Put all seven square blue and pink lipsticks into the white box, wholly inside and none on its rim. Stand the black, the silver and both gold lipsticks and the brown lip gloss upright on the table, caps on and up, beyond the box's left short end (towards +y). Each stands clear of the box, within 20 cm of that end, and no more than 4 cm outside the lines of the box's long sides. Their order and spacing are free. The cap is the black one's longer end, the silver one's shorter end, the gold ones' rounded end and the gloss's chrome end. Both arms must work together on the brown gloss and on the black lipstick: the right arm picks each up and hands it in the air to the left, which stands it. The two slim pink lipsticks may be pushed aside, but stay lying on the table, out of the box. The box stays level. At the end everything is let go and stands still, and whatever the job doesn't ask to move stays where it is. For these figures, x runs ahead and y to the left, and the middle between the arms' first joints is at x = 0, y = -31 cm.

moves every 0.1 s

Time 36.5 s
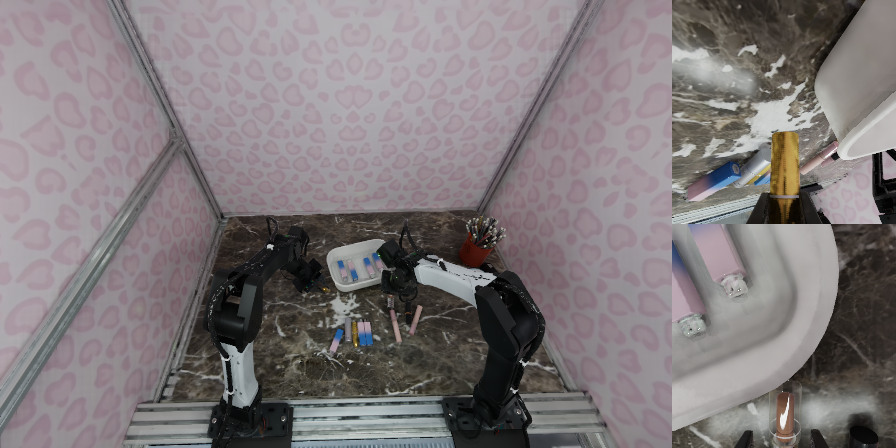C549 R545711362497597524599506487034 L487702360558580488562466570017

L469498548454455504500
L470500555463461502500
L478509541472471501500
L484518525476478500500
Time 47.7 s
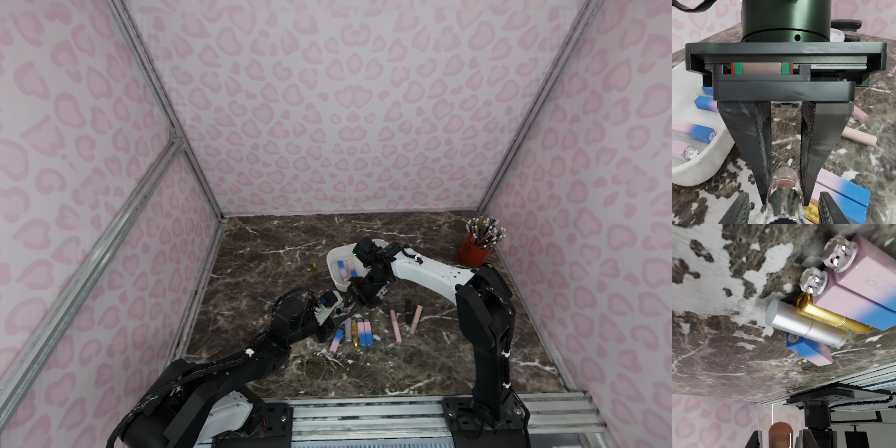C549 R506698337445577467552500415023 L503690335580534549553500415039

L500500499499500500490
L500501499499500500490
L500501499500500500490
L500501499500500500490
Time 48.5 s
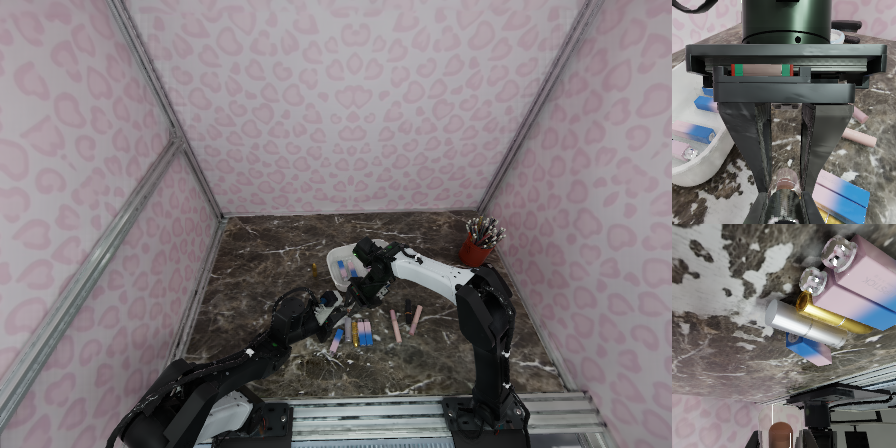C549 R506698337446577467552500415023 L503689335580534550553499415020

L499501499500500500495
L499501499500500500495
L499501499500500500505
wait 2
R500499500500500500517
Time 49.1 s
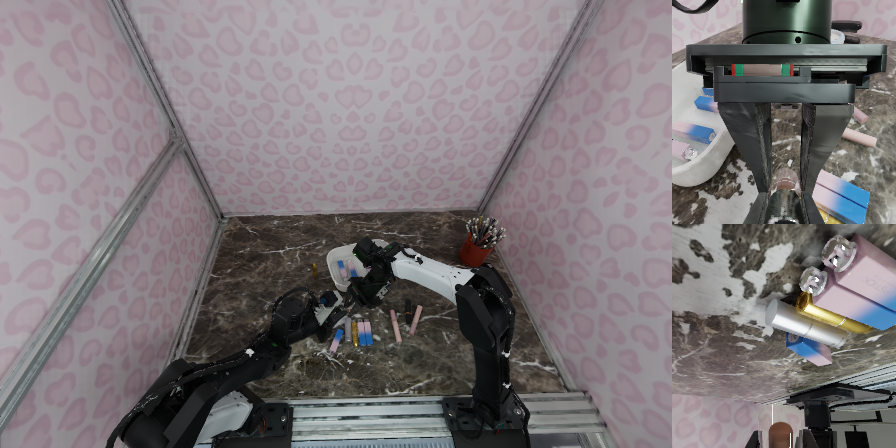C549 R506698337445577467552500415025 L503690335580534550553499415020

R500500500500500500517
R500500500500500500511
hold
L501498501
hold
R506492503
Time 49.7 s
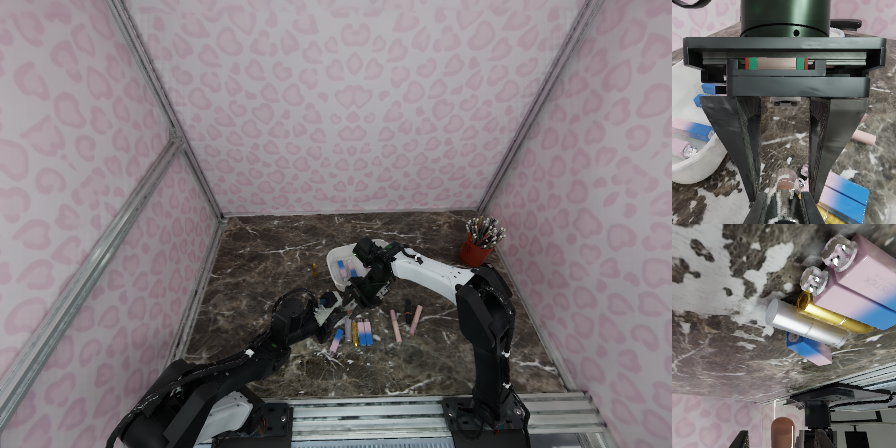C549 R506698337445577467552500415039 L503690335580534550553499415020

R512484506
R515478508 L490500502498500503500
R518477508 L480501502496499506500
R513485502 L467512515491496515500
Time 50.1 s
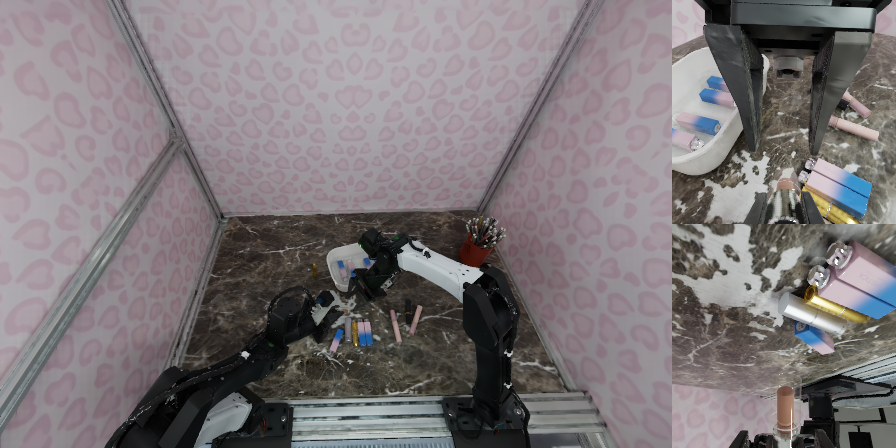C549 R509691341444577469551502414039 L499689336578537551555499416020

R508494496 L460524527486494524500
R504500493498498499500 L452536537478493531500
R502502494 L445545537473493535500
R501502495 L442542537471493533500
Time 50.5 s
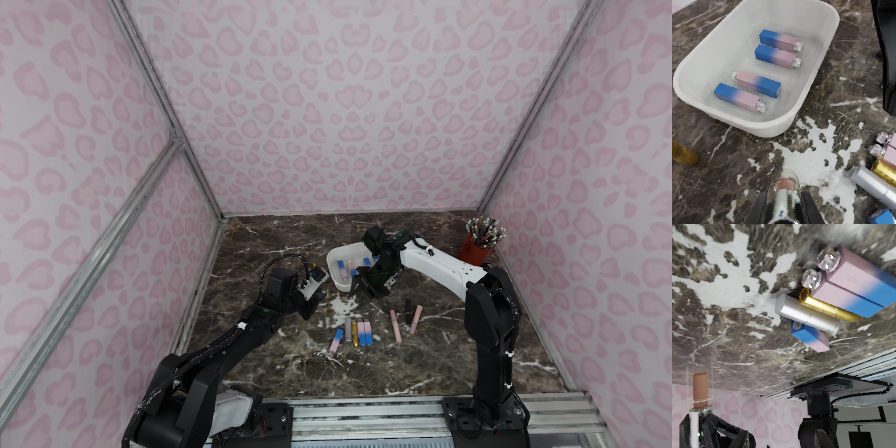C549 R511690341445577468551501414039 L485694353560561552565501424020

R501501496 L443535535470494530500
R500501496 L449522546476494523500
R500501497 L455511558482493517500
R500501497 L466519546486495512500
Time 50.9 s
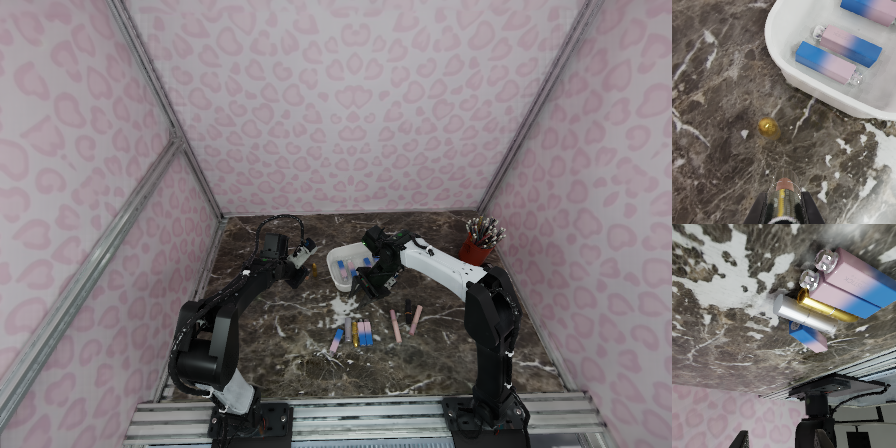C549 R511690341445577468551501414039 L471696375541580544572502431020

R500501497 L475530529488497509500
R500501498 L485539507489500506500
L492539499491501504500
L495525498494501503500
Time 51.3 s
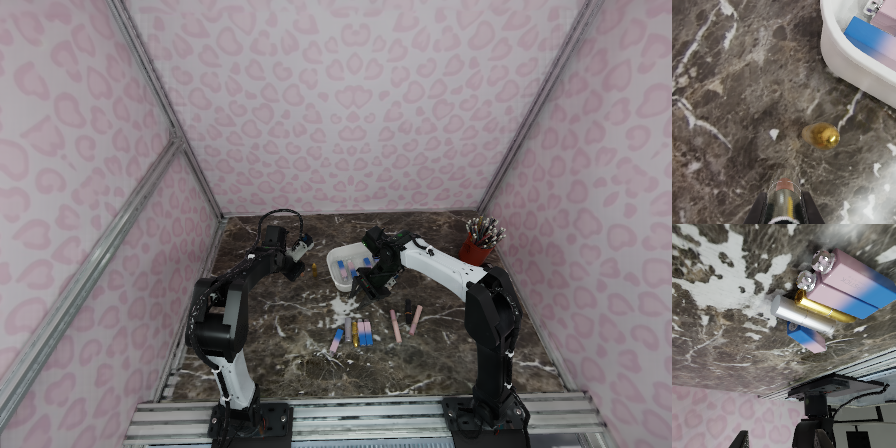C549 R511690340445577467552500414039 L467705381536585538573500432020

L496514499497501502500
L496508499
L496508499
L496508498
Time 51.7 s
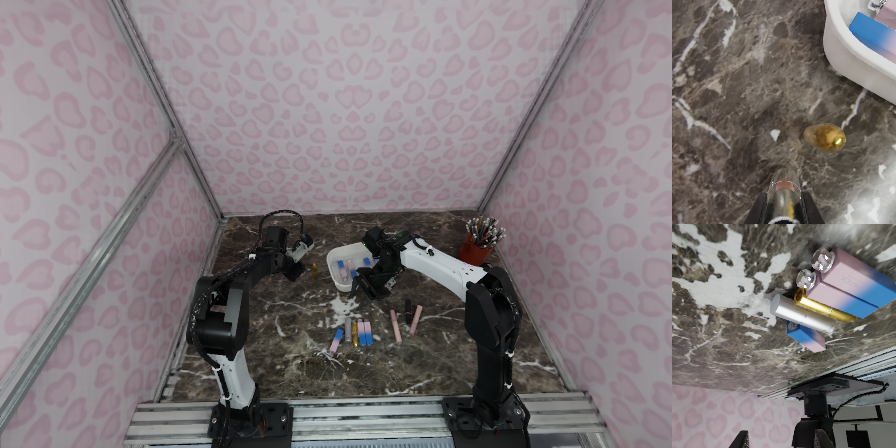C549 R511690340445577467552500414039 L467706381536585538573500432020

L496508498
L496507498
L497505498
L499502498
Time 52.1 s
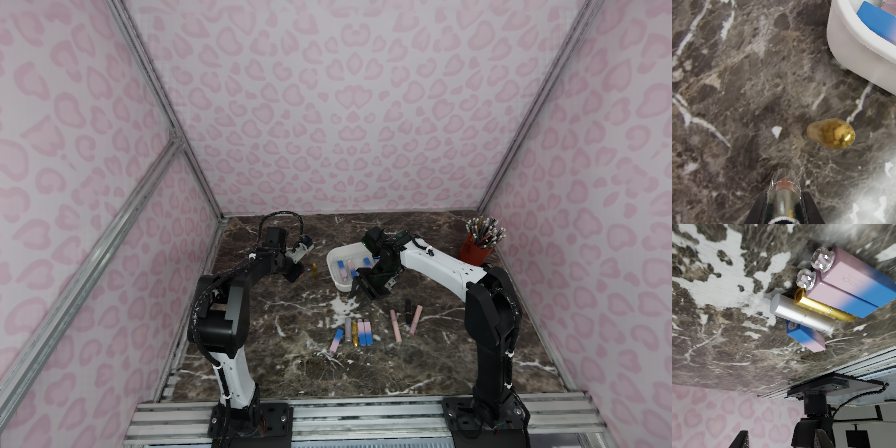C549 R511690340445577467552500414039 L466708381535586537573500431020

L499501498
L500501498
L500501498
hold
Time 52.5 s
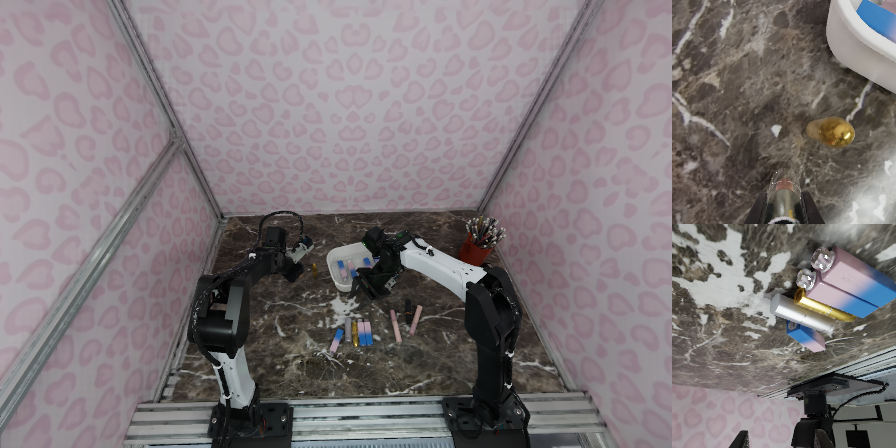C549 R511690340445577467552500414039 L466708381535586537573500431020

hold
R498505497504496494495 L500501499499500500522
R497510494508493488495 L500501499499500500522
R498519493520487476493 L497493496499500500514
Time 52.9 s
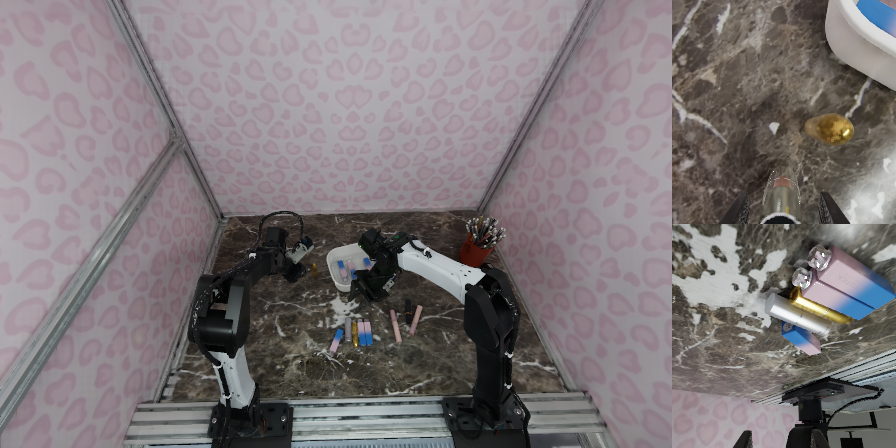C549 R510691337451581468556501417034 L466708380535587535573499431041

R501526498530483465495 L495484493
R499529502539481462500 L492469492
R497530507543480461500 L491455492503500499500
R492531503542480466500 L494450496505500499500
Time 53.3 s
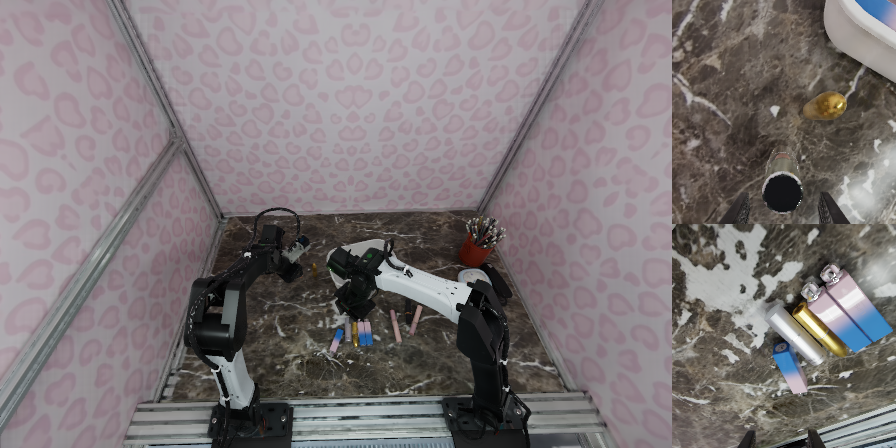C549 R504696330481598491575509435030 L463703378534588534573498432041

R485529500540480471500 L497454496505501499500
R484529491535481477500 L500472495
R483530484531481481500 L501485494
R490535494525487486500 L501490496
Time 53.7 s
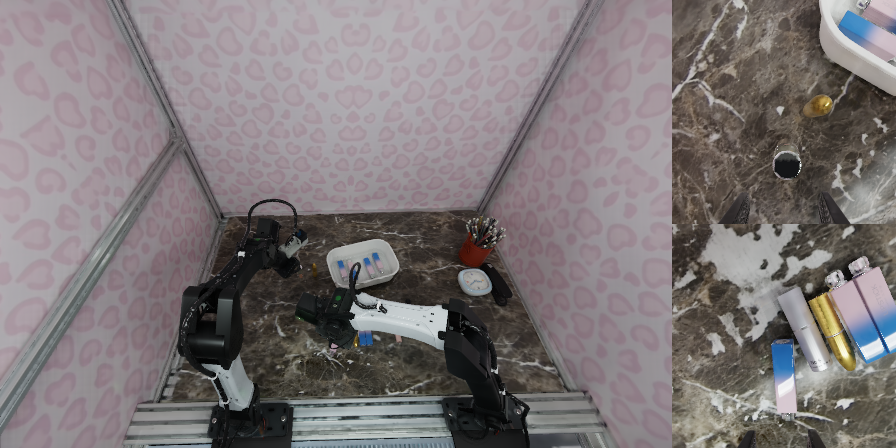C549 R497702319499598518591509459030 L462696377534587535573499432041

R496540505520492489500 L501489498
R500531517515498493500 L502489500502501498500
R501520521511501496500 L502488501503501498500
R500510520509501497500 L502490501503501498500
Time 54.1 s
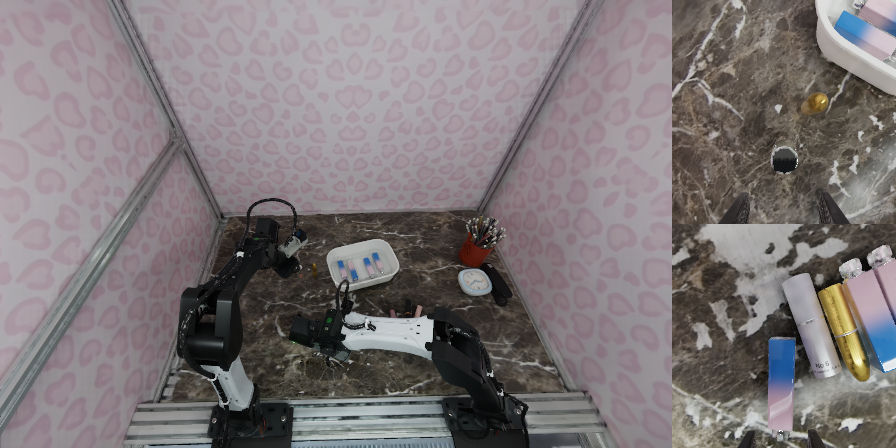C549 R496709318502596527593508465030 L462695377534587535573499431041

R502508518507502497500 L502494501
R503509516506502496500 L501498501
R504509515506502496500
R503508511505501497500 L500502501
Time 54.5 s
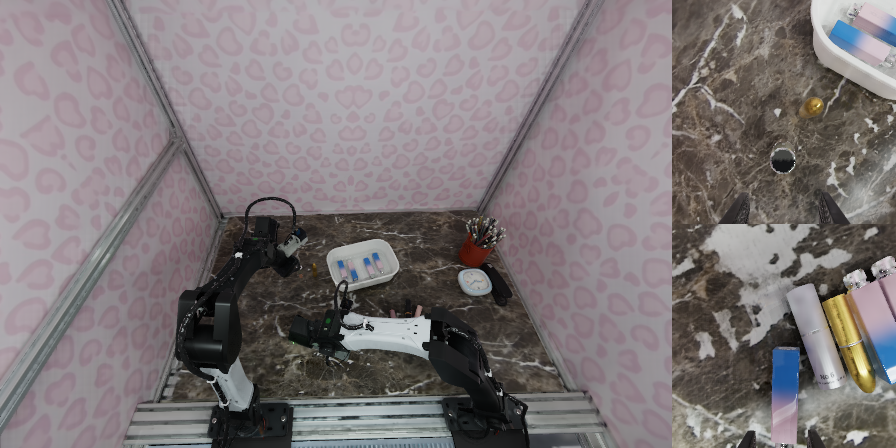C549 R497711320504595531593508465030 L463693377536586536572499431041

R501504509503501498500 L500502501
R500501505 L500502501
R500500502 L500502501
L500502501
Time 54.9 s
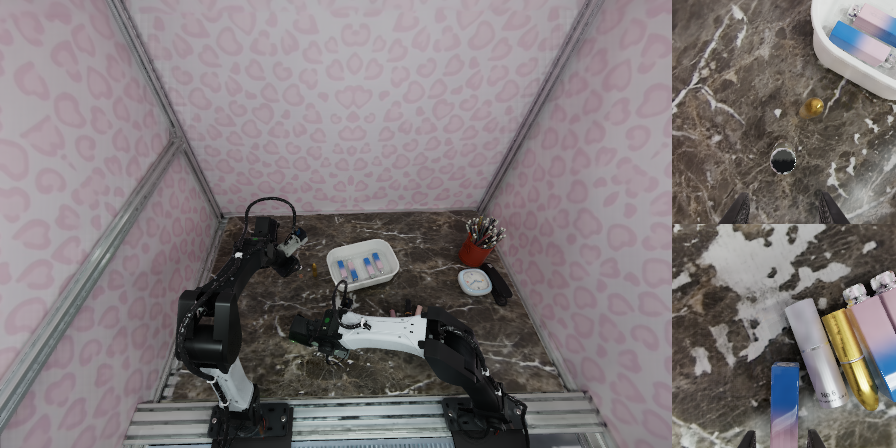C549 R497712322506594533593507464030 L463693377536586536572499431041

R499498499
R499498499
L500502500
L500502500
R500505499499500499500 L500502500
R500512498499501498500 L500502499
R501517498498501496500 L500502500
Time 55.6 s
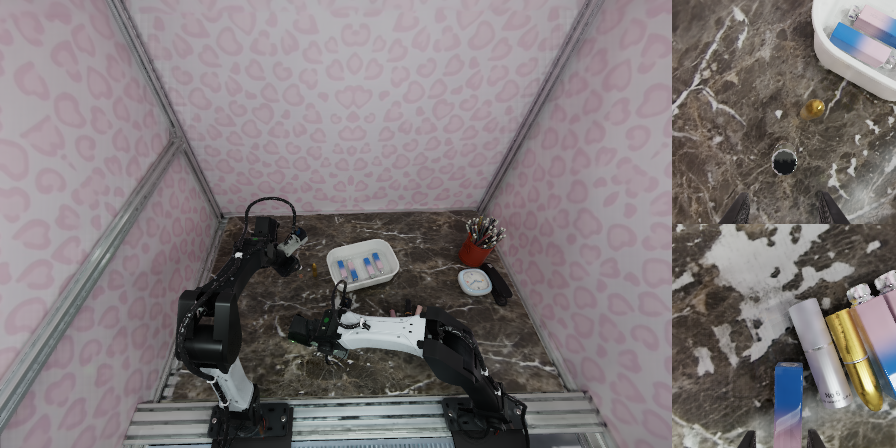C549 R497713322506594533593507464030 L463693377536586537572500431041

R501520498498501496500 L500502499
R501517499498501497500 L500502499
R501514499499501497500 L500502499
R500510499 L500502499
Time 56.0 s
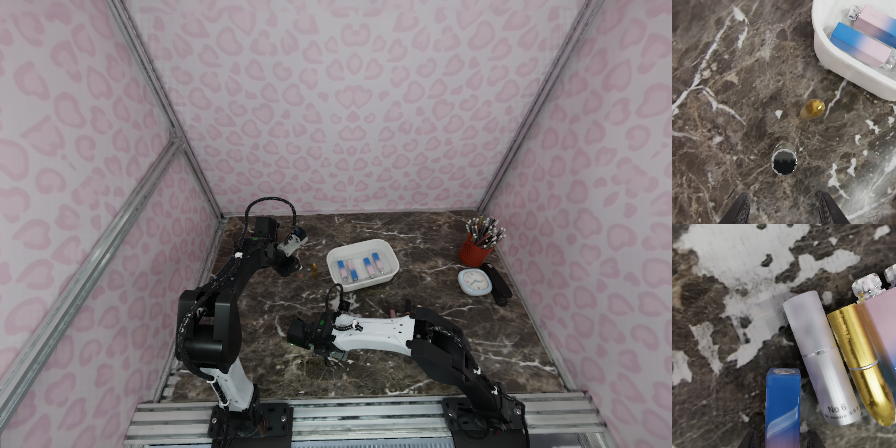C549 R497718322510594532593502464030 L463693377536586537572500431041

R500508499 L500502500
R501506499 L500502500
R501504500
R501504500
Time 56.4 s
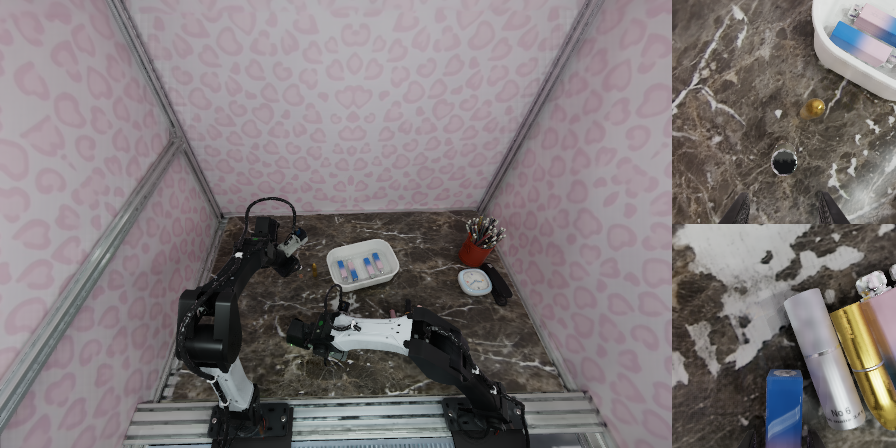C549 R497719322510594532593502464030 L463693377536586536572499431041

R501504500
R501504499
R501504499
R501504499
R502504500
R502503500
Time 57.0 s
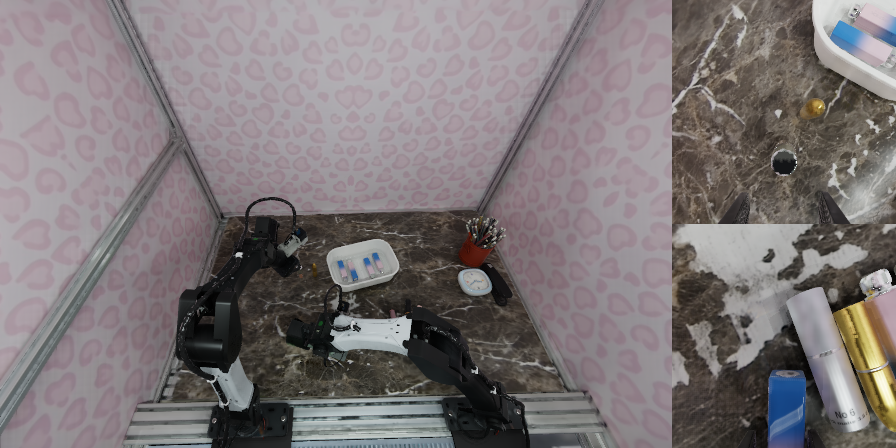C549 R497719322510594532593502464030 L463694377536586536572499431041

R502502499
R502502499
R502501499
hold
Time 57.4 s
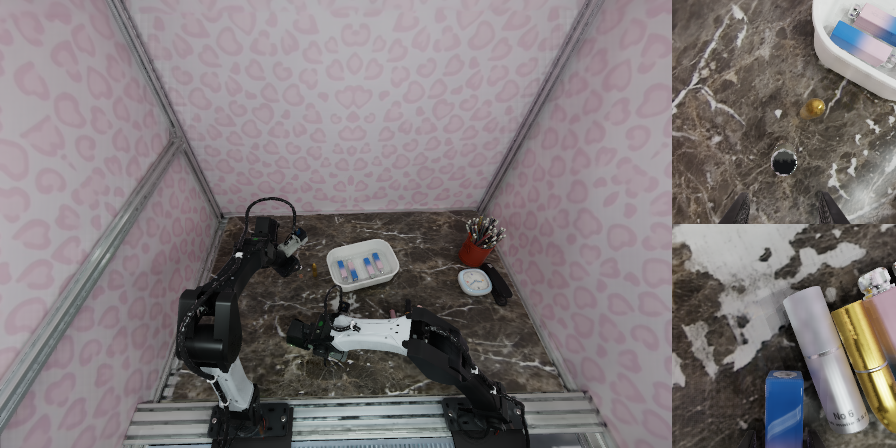C549 R497720322511594532593502464030 L463694377536586536572499431041

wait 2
R501500500499500499495 L500500500500500500495
R501500500499500499495 L500500500500500500495
R501500500499500499490 L500500500500500500490
R500499499499500500490 L500500500500500500490
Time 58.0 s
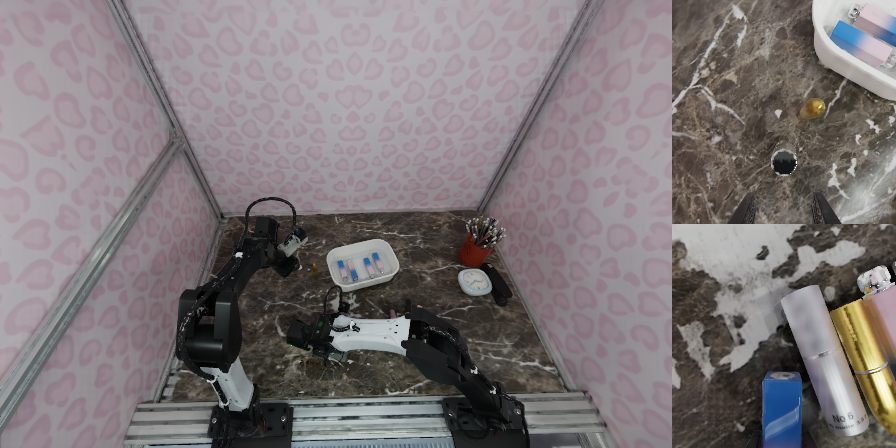C549 R497720322511594531593501464021 L463694377536586536572499431031

R500498499500500500490 L500500500500500500494
R499498499500500500490
R499498499500500500495
R500498500500500500495
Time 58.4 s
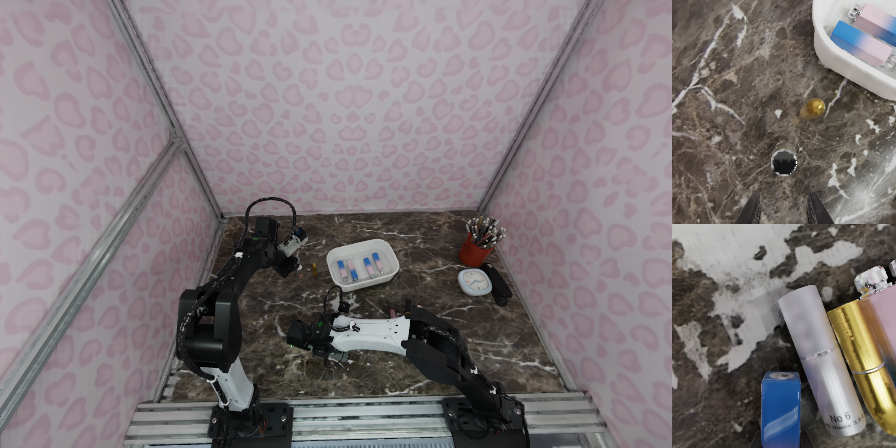C549 R498720322512594531593500464019 L463694377536586536572499431027

R499498501500500501495
R498498501500500501505
R498498500
R499485500
R502472500499500499500
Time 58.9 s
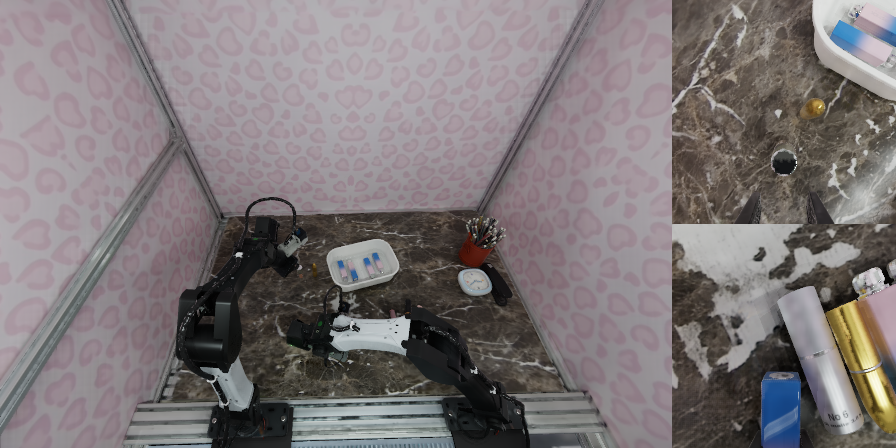C549 R498719322512594531593500464019 L463694377536586536572499431027

R512459515498499499500
R523451530497498498500
R538451548496497498500
R543450560496496499500
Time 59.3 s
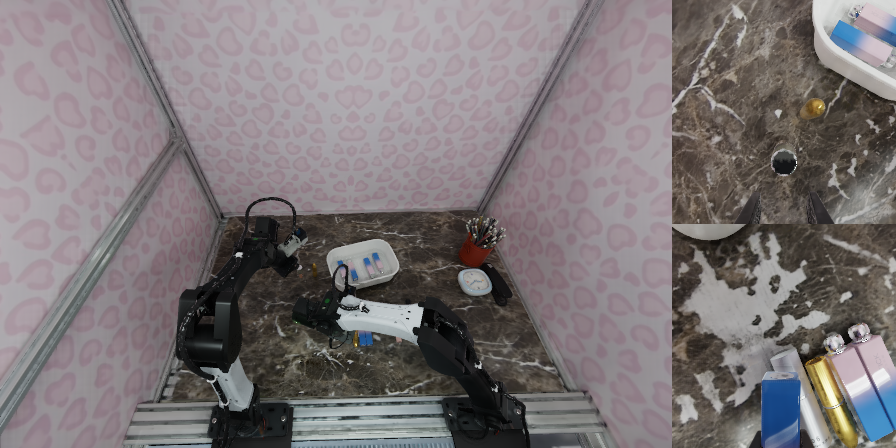C549 R504709333515595528592497461019 L463694377536586536572499431027

R542454564497495500500
R539460564498495501500
R536469565499496502500 L509503488493494499500
R536476566501496503500 L518507477486489497500
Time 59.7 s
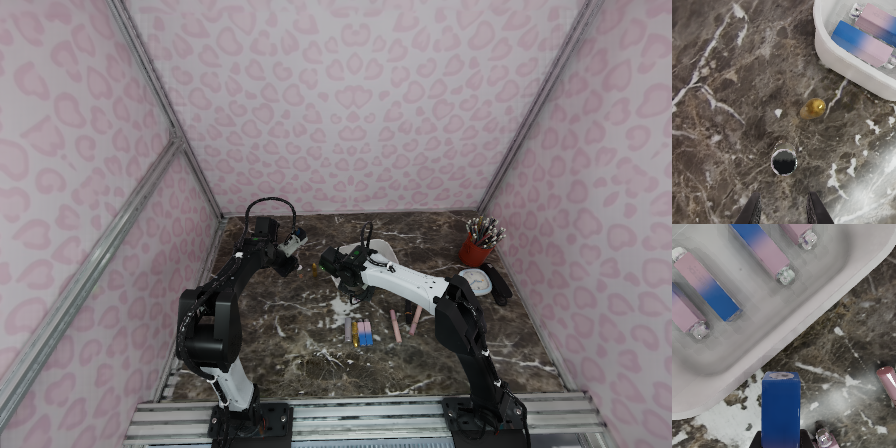C549 R519698358516595527590498457019 L463694377535587536574498433027

R537487566501497502500 L530514453472472497500
R537500566501497501500 L540520433460458498500
R535511567501499500500 L546521423458453503500
R533518568502501501500 L545517424461453508500
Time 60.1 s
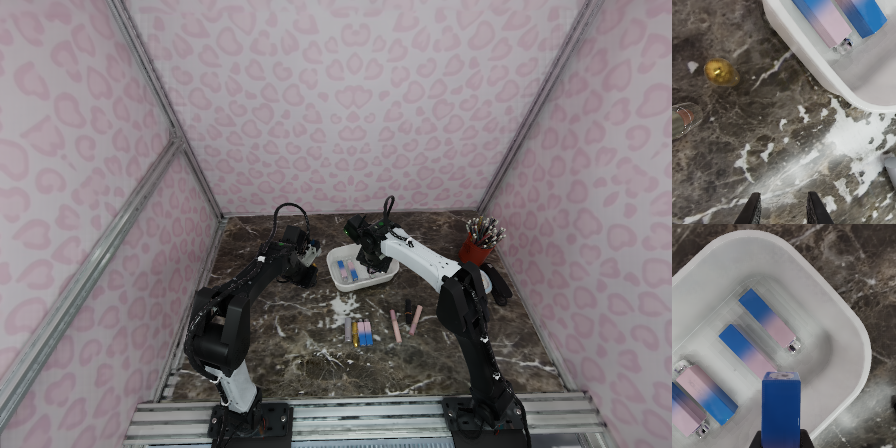C549 R533697380517594528588499452019 L480700360530594515589478460027

R522531551502501501500 L546515428469458513500
R514541533501500501500 L546516431474462516500
R502543518 L549517437480473517500
R491542511502496502500 L550515445486482516500
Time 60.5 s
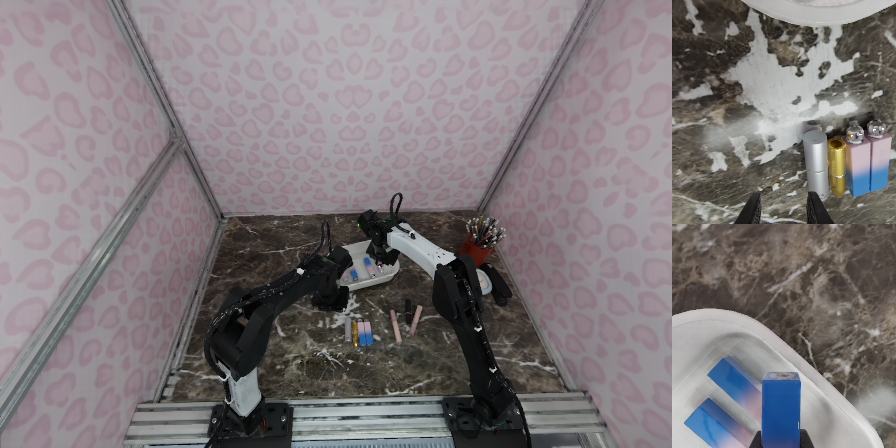C549 R541708390519595526585497448019 L501705339517598496598483488027

R489528509503496503500 L532518463492487513500
R490516507503497503500 L513523478495488510500
R491506507503497503500 L496517491498489508500
R492504505502497502500 L491511498499491506500
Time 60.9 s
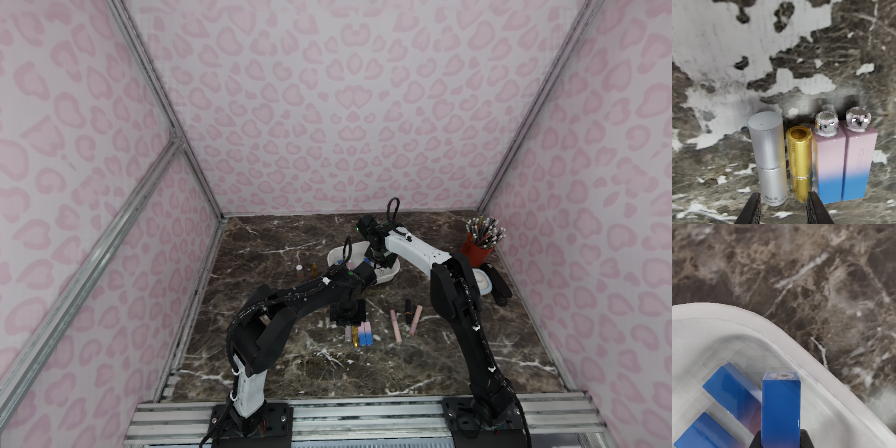C549 R540713391518594528586499449019 L509710332511599492599489496027

R493504504501497502500 L493505498500495505500
R493504503501497502500 L493503498500497504500
R494504502 L493503497500498504500
R496504501 L492503497500498504500
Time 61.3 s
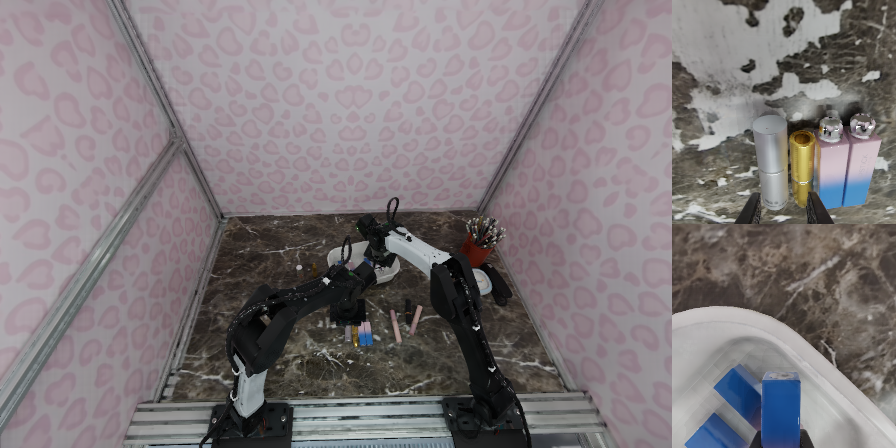C549 R539713393516594529587501450019 L508711332510599493599490499027

R497504499 L493503497499499503500
R498503498 L494501498
R499502498 L497500498
R499501498 L498500497
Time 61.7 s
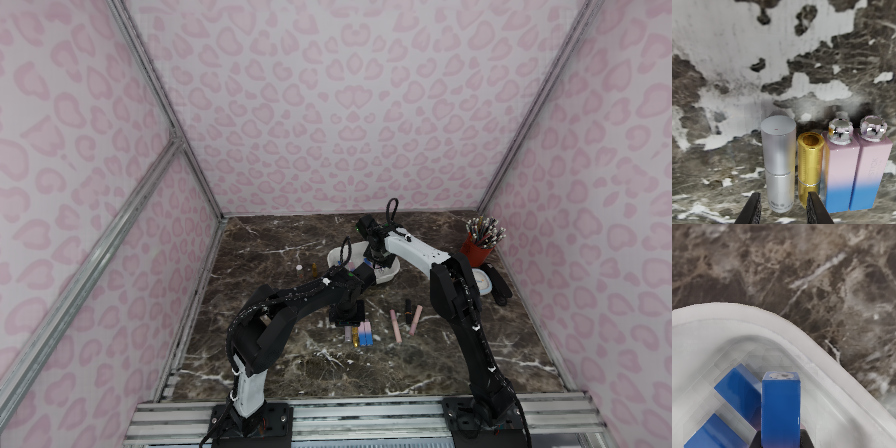C549 R539714393516594529587501451019 L507711332508599493600492500027

L498500497
L498500498
L499500499
L499499499
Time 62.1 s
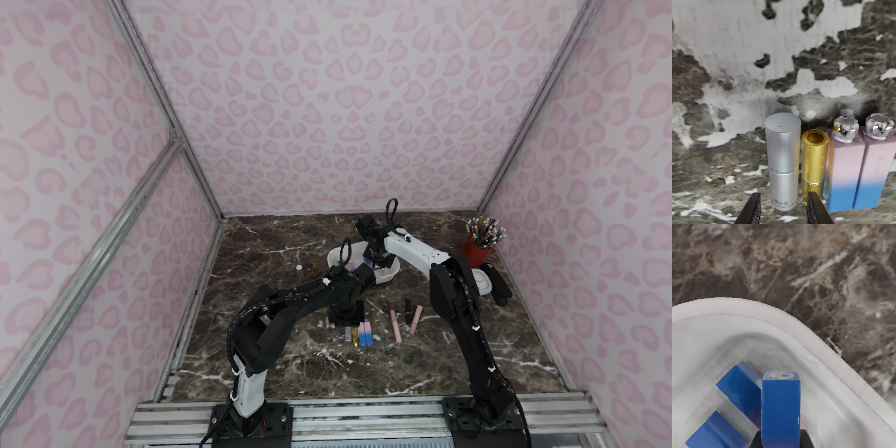C549 R538714392516594529587501451019 L507712332508599492600492500027

hold
hold
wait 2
R501500500500501499514 L501504500499500501500
R501500500500500499509 L500509499498500502500
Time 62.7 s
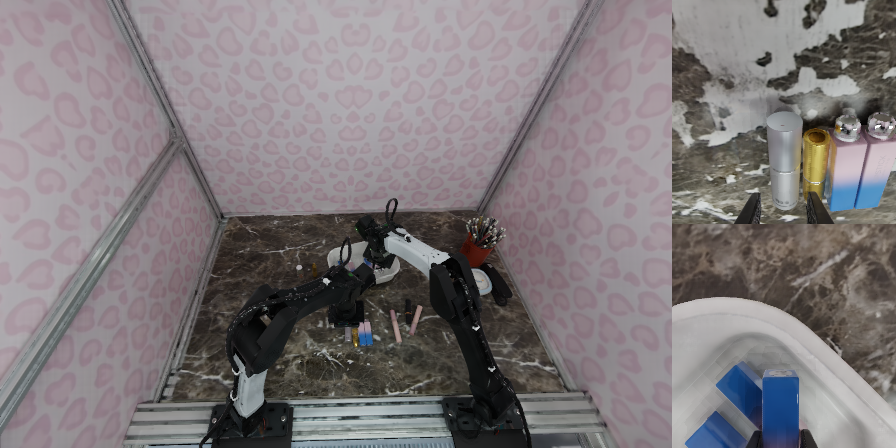C549 R538714392516594529587501451026 L507712331507599492600493500027

R502489499500500499505 L500513499497500503500
R502478498499500499500 L500515500497500503500
R502466498 L501514501497500503500
R501457498499500500500 L502512502498500503500
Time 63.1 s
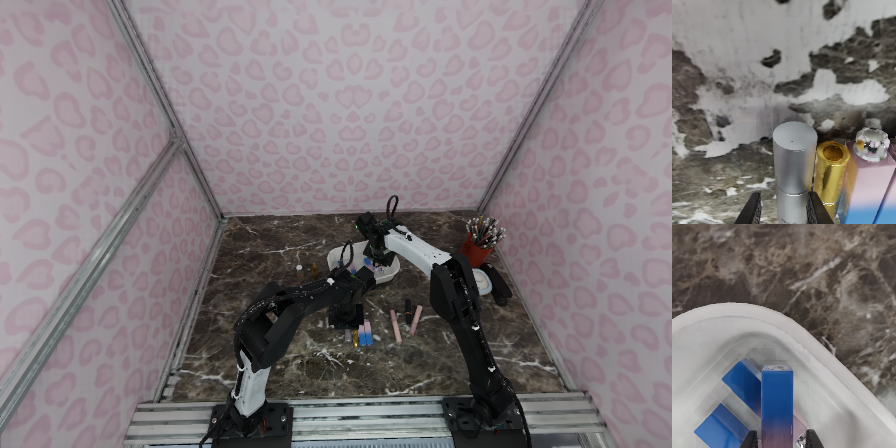C549 R538709393516594529587500451029 L506716330503599488600497500027

R506459488495496500500 L503510503
R512462478490493500500 L503509503499500502500
R517475469485491501500 L503506505
R519476468484490503500 L504505505
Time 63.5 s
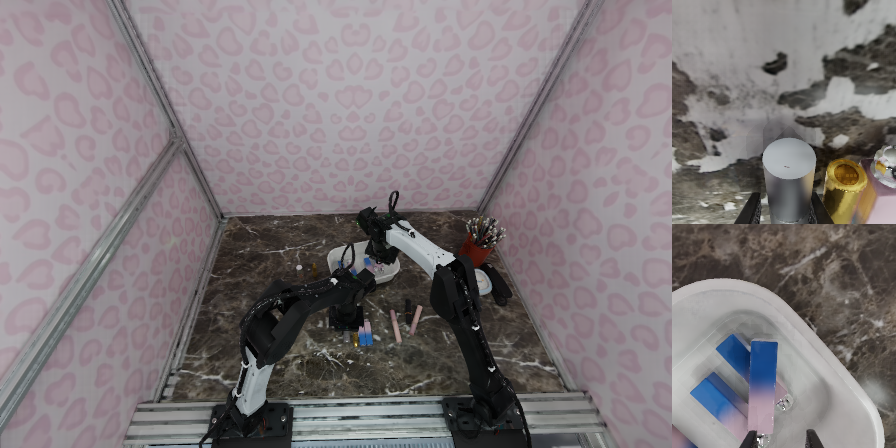C549 R539704387516597519590494457029 L505719330501599485600499500027

R513475478491492504500 L504503505
R511475487496496504500 L504501506
R506478493499498503500 L504501506
R504480497501499503500 L504501506
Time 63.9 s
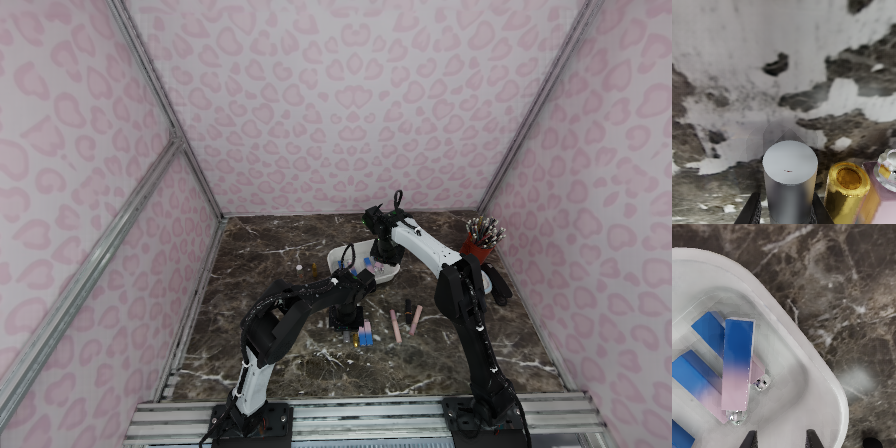C549 R542703383514598512592492461029 L505720330501599485600499500027

R504481498501499503500 L505501505
R504480499502500502500 L504501505
R503482499 L504501505
R502486500 L503500504
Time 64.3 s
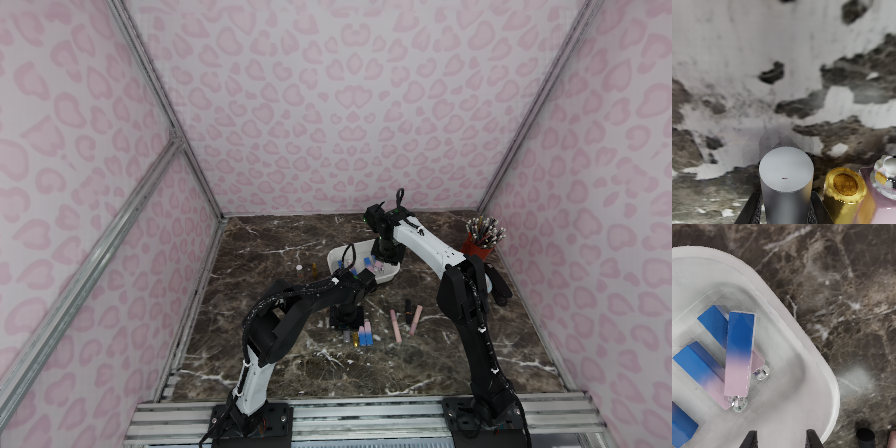C549 R542699382512598513592493462029 L506720331501599486600499500027

R501493501 L503500503
R500498502 L502500502
R500500502
R500500503
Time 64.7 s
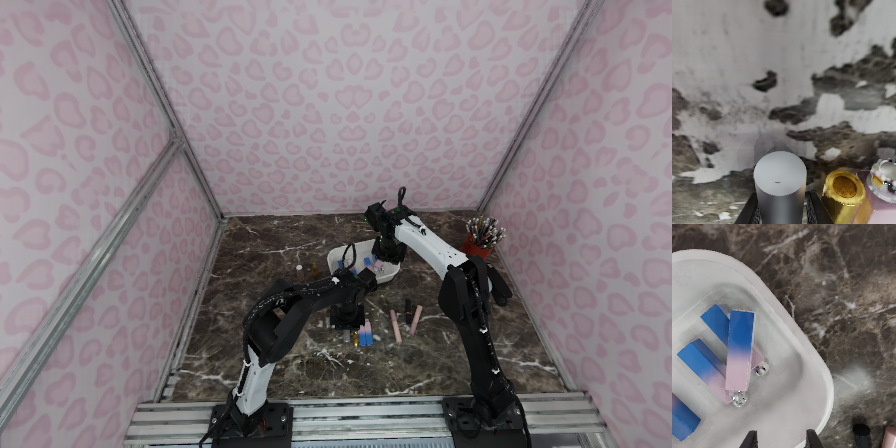C549 R543698382512598513592494462029 L506720331501599486600499500027

R500501502
R500501502
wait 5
R503498492497497502500 L500500500499500500495
R507494483494494503500 L500500500499500500495
R512492467490487508500 L500499499499500500490
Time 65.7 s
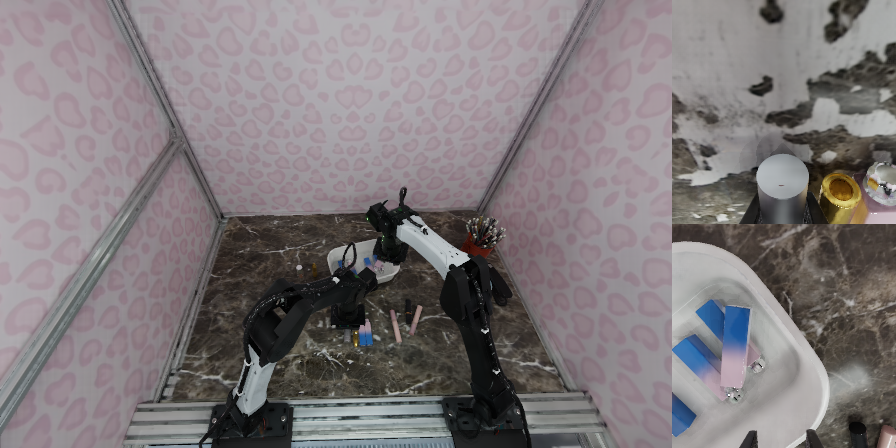C549 R544698380510599510593494465029 L507720332501599487600499500022

R515488455488481512500 L499499498499500500490
R520501449489480514500 L499487497499500500490
R521515450491482514500 L498475496498500500495
R521534452490486511500 L497460503499503491495
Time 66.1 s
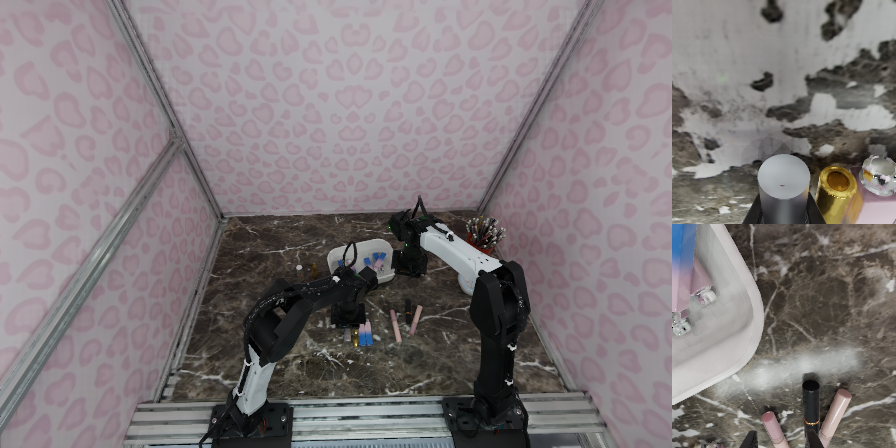C549 R554698363500600498598500479029 L507718332501599486600499500020

R519543457490490508500 L496448510500506481495
R509541474494493507500 L493448528509513463505
R501534488498495505500 L492454543518520448500
R495518501502496505500 L481468546526522447500
